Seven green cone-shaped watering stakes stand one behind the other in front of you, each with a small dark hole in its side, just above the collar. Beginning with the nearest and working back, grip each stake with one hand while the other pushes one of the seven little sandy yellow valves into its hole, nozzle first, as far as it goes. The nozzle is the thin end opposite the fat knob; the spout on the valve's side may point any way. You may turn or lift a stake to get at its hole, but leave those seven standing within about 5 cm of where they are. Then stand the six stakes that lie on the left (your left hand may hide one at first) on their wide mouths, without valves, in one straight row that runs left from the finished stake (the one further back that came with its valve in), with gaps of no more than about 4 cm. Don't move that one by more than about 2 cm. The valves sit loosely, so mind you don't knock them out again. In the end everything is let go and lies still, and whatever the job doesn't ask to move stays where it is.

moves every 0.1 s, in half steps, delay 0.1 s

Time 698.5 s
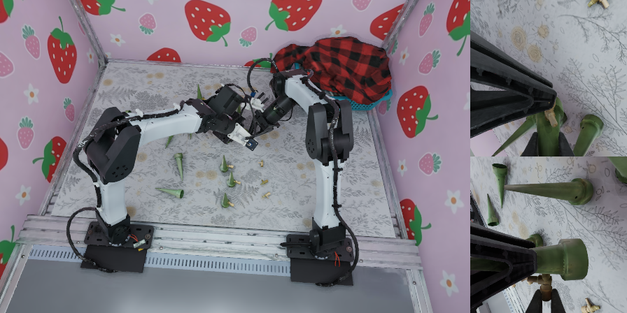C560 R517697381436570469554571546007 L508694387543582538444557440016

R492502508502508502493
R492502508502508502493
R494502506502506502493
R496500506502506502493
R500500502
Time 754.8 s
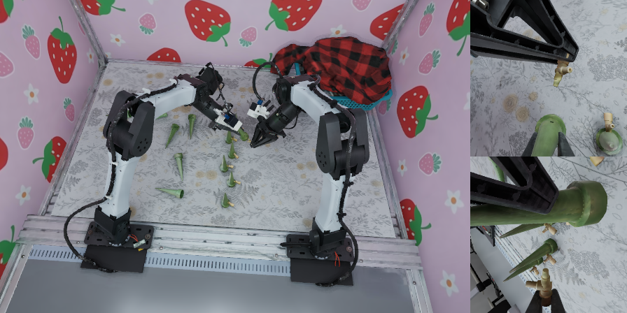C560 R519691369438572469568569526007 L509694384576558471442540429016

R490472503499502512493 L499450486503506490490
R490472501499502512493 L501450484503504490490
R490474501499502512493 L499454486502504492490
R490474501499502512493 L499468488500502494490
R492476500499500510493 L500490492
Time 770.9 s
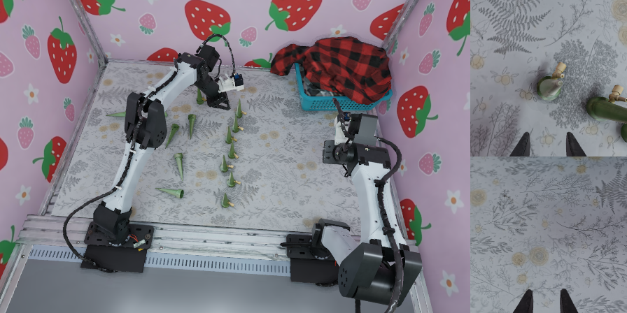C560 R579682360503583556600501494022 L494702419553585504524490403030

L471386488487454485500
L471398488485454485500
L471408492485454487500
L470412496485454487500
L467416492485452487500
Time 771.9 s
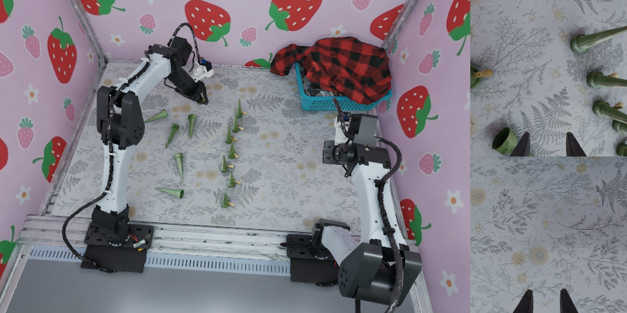C560 R579682360503583556600501494022 L474694416547588508575464445030

L471428492487450487500
L472428494489450487500
L474430496489452487500
L474434496489450487500
L474436498489450487500
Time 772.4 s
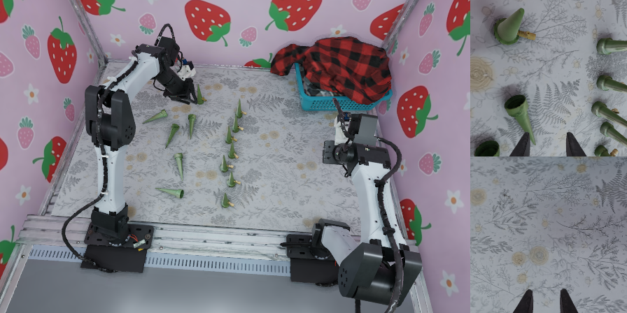C560 R579682360503583556600501494022 L465693414544589509588459478030

L474438496489450487500
L476438497491450487500
L476440497491450488500
L476440499491450488500
L478442501491450488500
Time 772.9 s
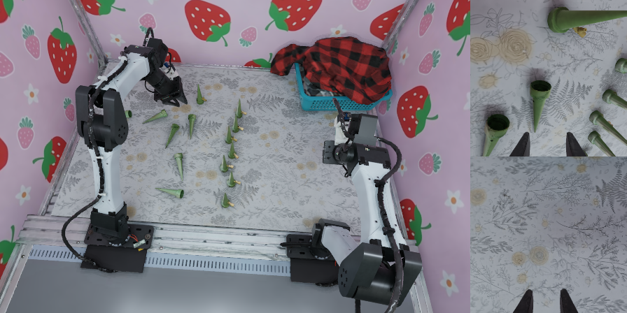C560 R579682360503583556600501494022 L456694413541591509590458514030

L476444499491448488500
L478446495489448489500
L478446495489448489500
L480448497491448488500
L480450497491448488500
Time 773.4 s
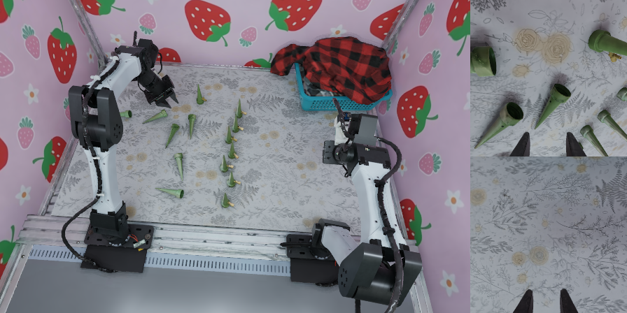C560 R579682360503583556600501494022 L448695413537592510579463548030

L480452497491448488500
L482450501493448488500
L482452501493448488500
L482452503493446488500
L484454503493446490500
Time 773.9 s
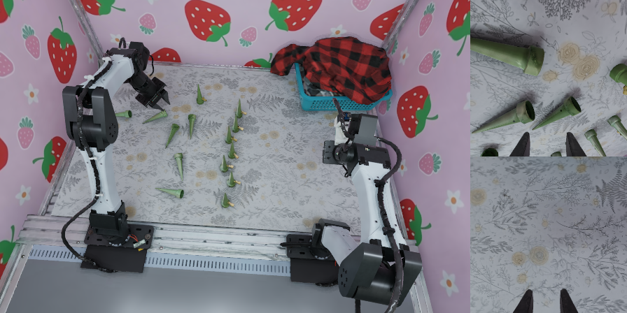C560 R579682360503583556600501494022 L441697412535593509558471576030

L484454505493446490500
L486456505495446490500
L484458505495446490500
L484462503495446490500
L486460507495446490500
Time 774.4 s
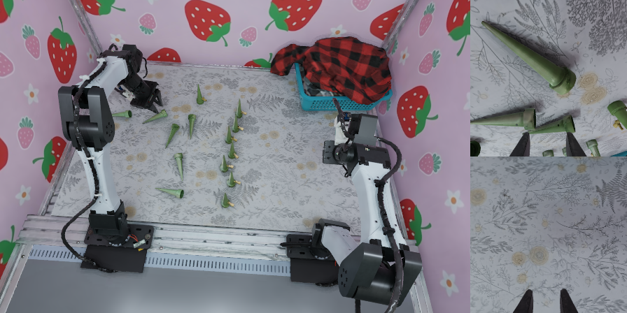C560 R579682360503583556600501494022 L436699412532594509532481593030

L488460509495444490500
L490462509495444490500
L490468509495444490500
L490472507495444490500
L490474509495444490500
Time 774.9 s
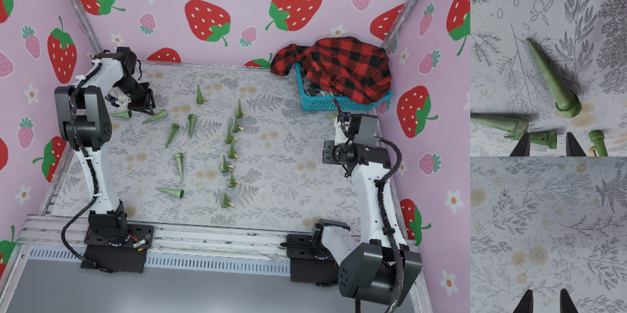C560 R579682360503583556600501494022 L430702412528595509495492600030

L492476508496444492500
L497478510496450492500
L499482510498456492500
L503484510500464492500
L504486508502472492500
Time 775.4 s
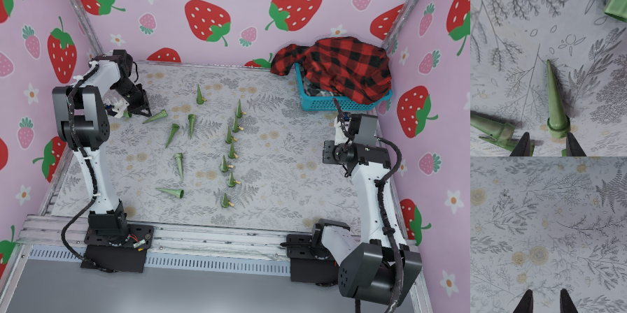C560 R579682360503583556600501494022 L426704412526596510466500594030

L508486508504480492500
L510488507506486492500
L513488509506490494500
L513488509506492494500
L513482511508494494500
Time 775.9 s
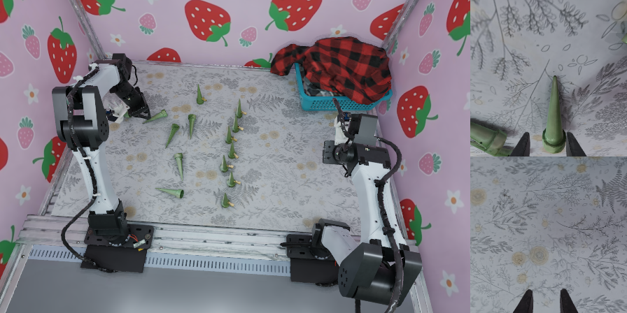C560 R579682360503583556600501494022 L424707412525596510457502590030

L515482509506496494500
L514480507506498494500
L514478507506500494500
L516476507506500494500
L517476509506500492500
L516478507506500494500
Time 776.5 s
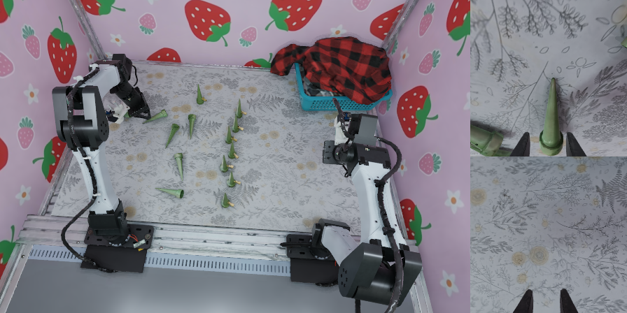C560 R579682360503583556600501494022 L424708412524596511455501589030

L514478507506500494500
L510478507506500496500
L506480508506500496500
L504480508506500498500
L502482508506500500500
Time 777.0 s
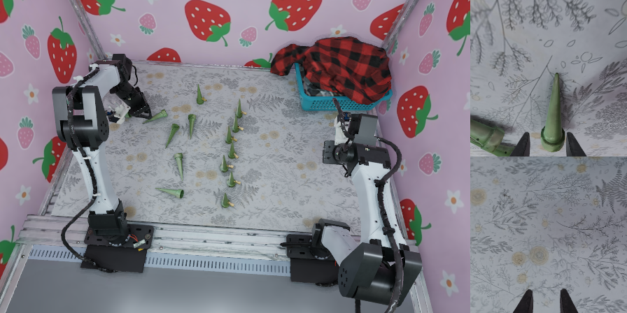C560 R579682360503583556600501494022 L426707412527596511455503589030

L500484506506500500500
L498488504
L498494504
hold
hold
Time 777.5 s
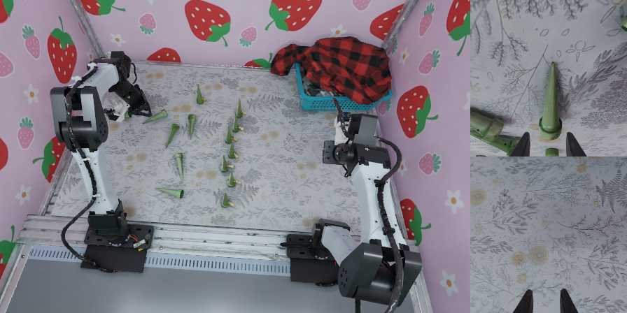C560 R579682360503583556600501494022 L426705413528595513455501589030

hold
L500504500
L500504500
hold
L500504498
hold
L500504498
L500504498
L500510498
L500516498
L500528500
L500540500500502498500
L502556498
L502568494498502496500
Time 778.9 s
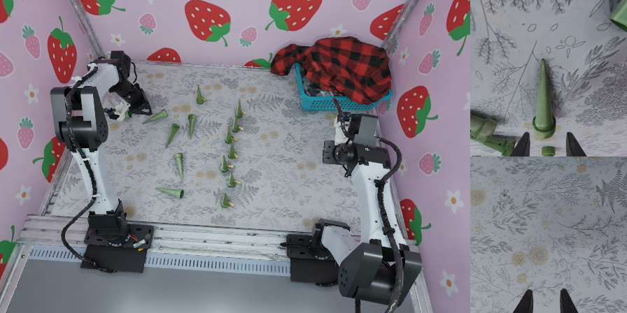C560 R579682360503583556600501494022 L426706415528595517455498589030

L504568494
L502570494
L502564494
L502558492494500498500
L501548488494500498500
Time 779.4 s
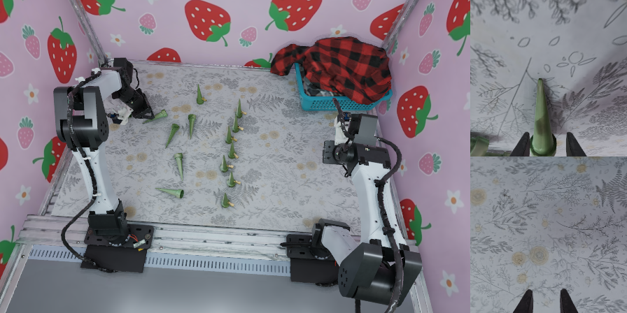C560 R579682360503583556600501494022 L426712416529594519455496589030

L499542488492502498500
L499538488492502498500
L499536486492502498500
L499534486492500498500
L499534486492500498500
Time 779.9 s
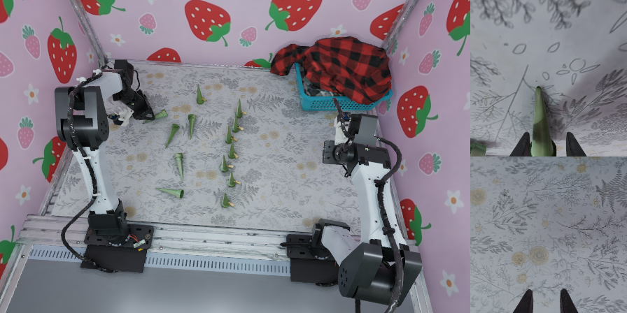C560 R579682360503583556600501494022 L426713416529594519455496589030

L499532486492500498471
L497524488494500500471
L498500494496500500489
L498488494496500502489
L498462494498502504489
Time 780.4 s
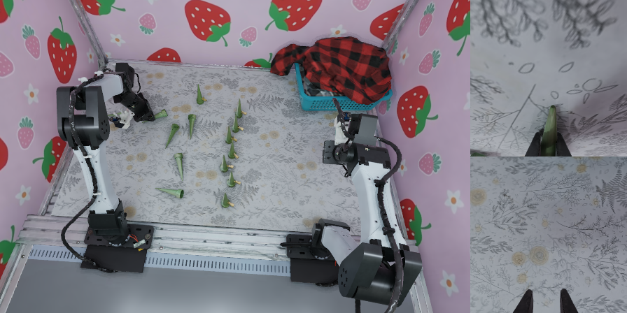C560 R579682360503583556600501494022 L427716415530594517455499589012

L498434496500504506490
L502406506509512515490
L509384517518520525490
L513384521524526533490
L523390521526528537490
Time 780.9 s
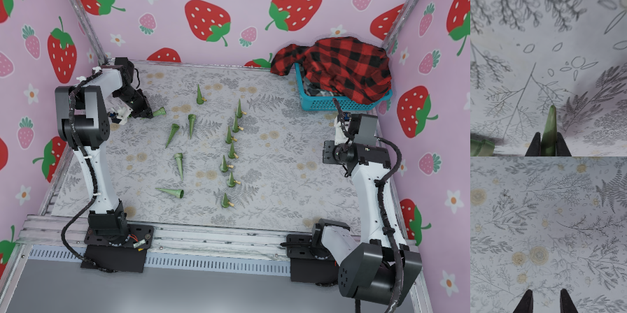C560 R579682360503583556600501494022 L426710415526595515459497591012

L521410519524526535490
L511426517522522533490
L499438514517514523490
L495442512515508517490
L493442512515504511490
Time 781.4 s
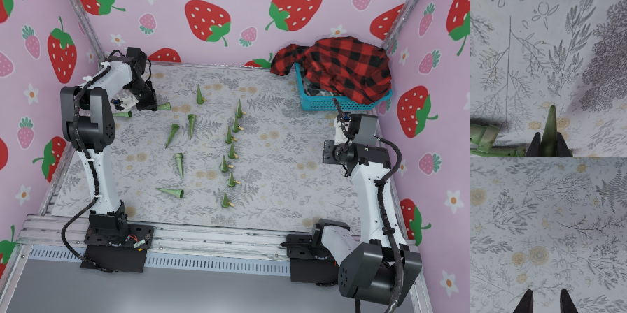C560 R579682360503583556600501494022 L431703417514597519474485596012

L497444512514504507490
L499444512514504505490
L501444512514502505490
L501450510514502505490
L502464508510502503490
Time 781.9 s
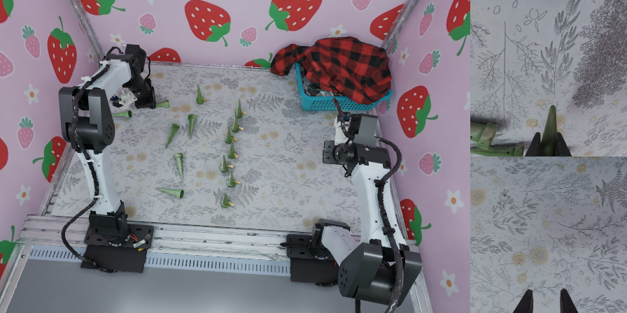C560 R579682360503583556600501494022 L431698418511597523476480595012

L500486502
hold
L500510498
L500510498
L500510498
L500510498
L500510498
L500510498
L500510498
L500508498
L500508498
L506502504498500502490
L513496509500502504490
L521488517505510514490
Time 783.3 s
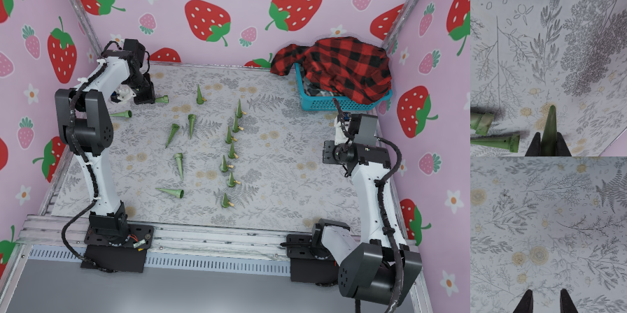C560 R579682360503583556600501494022 L431695418510596526478477595012

L526480525511516521490
L524476527518522529490
L520478529520526535490
L514476533524528539490
L512472535528528540490
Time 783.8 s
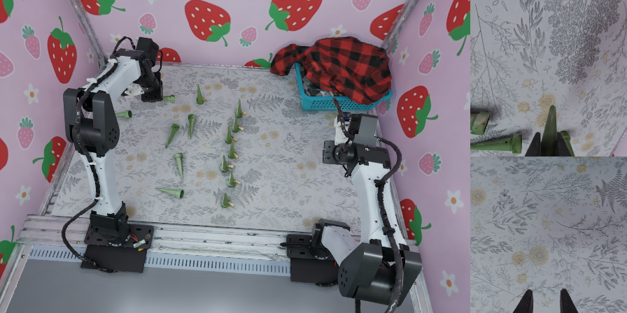C560 R579682360503583556600501494022 L438693421499595532496468595012

L512472535530528540490
L510472533530530540490
L510462537532530540490
L510452541536530540490
L512446541538530540490
